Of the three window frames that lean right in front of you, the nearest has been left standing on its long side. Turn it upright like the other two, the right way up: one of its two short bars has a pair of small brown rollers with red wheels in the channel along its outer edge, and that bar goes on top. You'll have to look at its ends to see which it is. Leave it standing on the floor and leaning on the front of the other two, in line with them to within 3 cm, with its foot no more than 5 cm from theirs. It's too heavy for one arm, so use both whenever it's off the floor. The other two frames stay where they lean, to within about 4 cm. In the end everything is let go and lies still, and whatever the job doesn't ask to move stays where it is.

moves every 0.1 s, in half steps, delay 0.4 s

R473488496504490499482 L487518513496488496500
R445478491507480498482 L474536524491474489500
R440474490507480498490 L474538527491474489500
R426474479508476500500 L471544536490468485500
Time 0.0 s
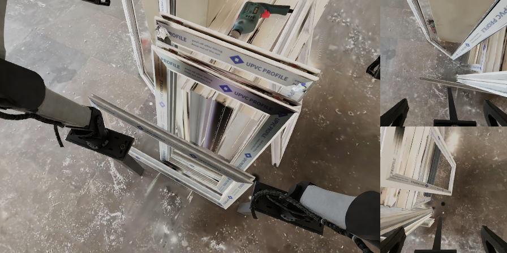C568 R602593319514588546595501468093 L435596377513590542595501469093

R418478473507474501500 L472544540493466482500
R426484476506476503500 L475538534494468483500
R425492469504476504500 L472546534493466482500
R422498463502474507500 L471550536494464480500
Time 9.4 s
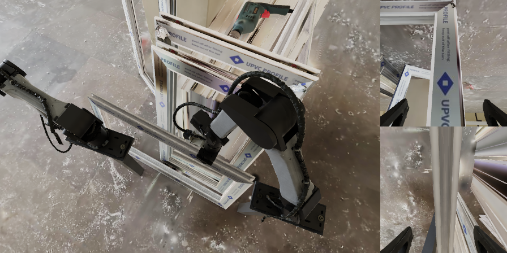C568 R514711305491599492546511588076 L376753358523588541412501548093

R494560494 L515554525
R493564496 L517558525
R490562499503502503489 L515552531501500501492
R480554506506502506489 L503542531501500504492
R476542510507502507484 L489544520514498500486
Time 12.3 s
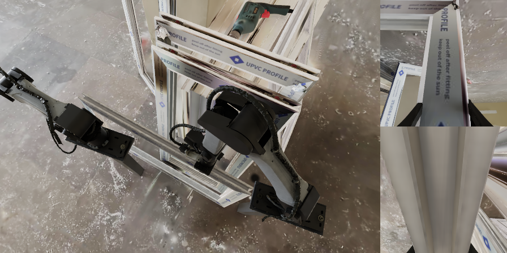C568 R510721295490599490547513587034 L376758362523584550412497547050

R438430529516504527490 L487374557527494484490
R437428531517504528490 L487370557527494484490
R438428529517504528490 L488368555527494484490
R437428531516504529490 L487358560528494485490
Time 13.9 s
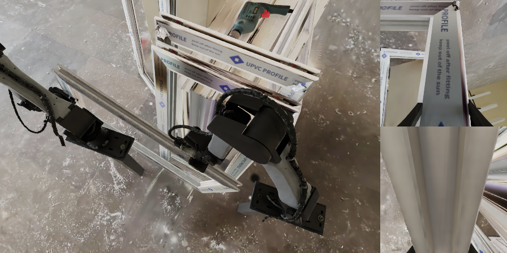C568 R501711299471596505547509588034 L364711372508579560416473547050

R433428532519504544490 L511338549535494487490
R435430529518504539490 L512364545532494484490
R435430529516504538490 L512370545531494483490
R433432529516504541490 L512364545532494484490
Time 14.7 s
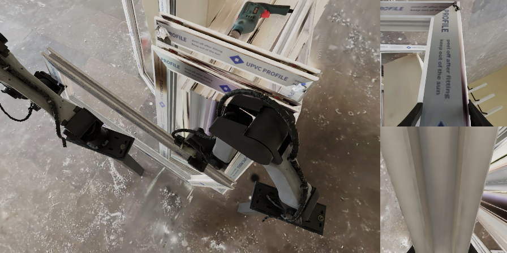C568 R498708301461591513547508588034 L363688375501576565420461547050

R428436534521504548490 L522346544537496488490
R427436535519504546490 L518356542537496488490
R426434537521504545490 L515364542537496485490
R423434537522504546490 L516360544537496485490
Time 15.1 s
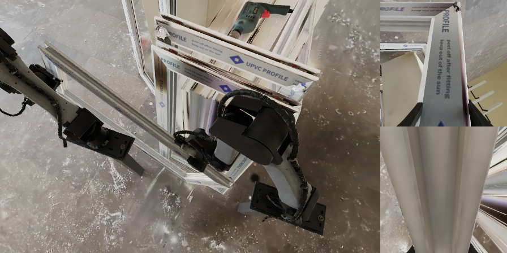C568 R498707301457589515547508588034 L364679376499574567423457546050

R417434539522504549490 L521346545539498488490
R419432538522504549490 L516352544539496488490
R423428539522504546490 L516364544539496485490
R417428542523504548490 L519358544539498485490
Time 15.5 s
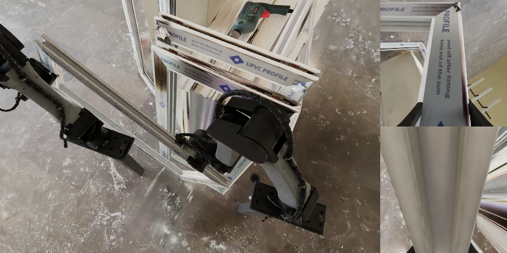C568 R496707302452586518547508588034 L365670376495573568425452546050

R407430547525504552490 L518342545541498489490
R410428547523504551490 L516346544542498488490
R417422545522504546490 L515360542541498484490
R403420554521504545490 L499370552539498482490
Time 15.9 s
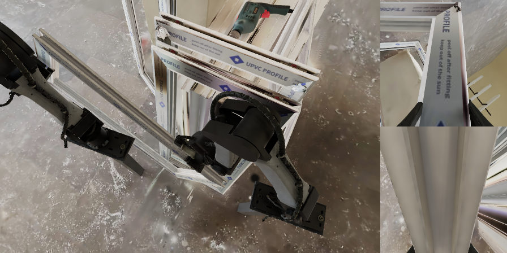C568 R494708303448583521548508588034 L365662377492571570428447545051

R384422563522504546490 L484366562539498482490
R385420561522504546490 L485368561539498482490
R379420564522504544490 L476376565539498480490
R381418563519506541490 L474390564538498475490
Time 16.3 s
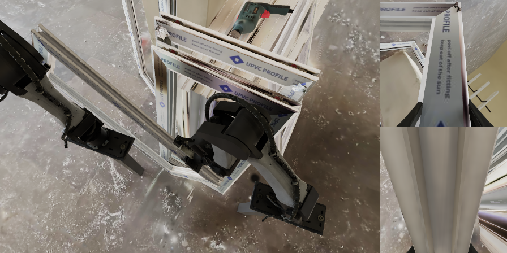C568 R492710304444580523547508588034 L365656377489569572431443544051

R393418555518504539490 L483400561536500474490
R386420560519504538490 L478394563536500474490
R382418564520504539490 L474388561536498474490
R391418558520504539490 L481388557536498474490
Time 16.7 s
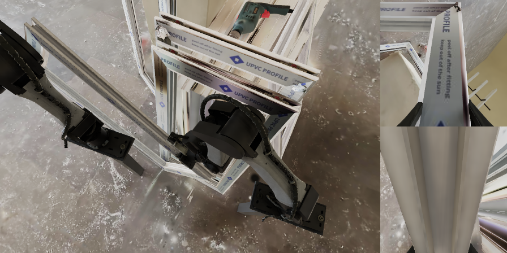C568 R484711308442578524547508588034 L360652380487567573433440543051

R391422558519504538490 L481394557538498473490
R393424558519504538490 L482400555536498471490
R413442547516504532490 L487426548531500477490
R433456535513502527490 L496440541527500484490
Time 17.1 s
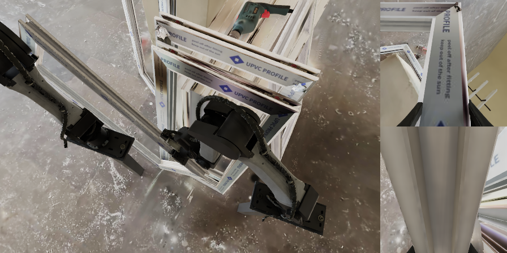C568 R477713312441577524547509588034 L354652384487567573433439543051

R500500500500500500490 L500500500500500500490
R500500500500500500490 L500500500
R501498501 L503496500
L503496500
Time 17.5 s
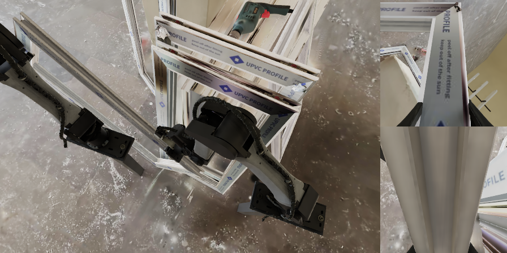C568 R473713314441577524547509588034 L349654387487567573433440544051

R500498497 L503496500
R499498496 L503496500
R499498496 L500498500
R499498496 L500500500500500500490
